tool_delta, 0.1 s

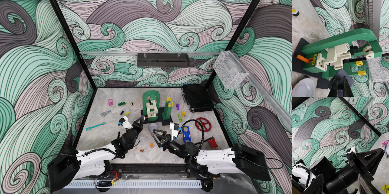R 48 625 270, -82 -27 50, 16 73 66, 55. L -35 698 393, 31 16 94, 37 -93 4, 10. Camera 887, 0 76 64, 100 0 0

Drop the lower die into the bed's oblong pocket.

R512486502507508505499 L495532472485507471490
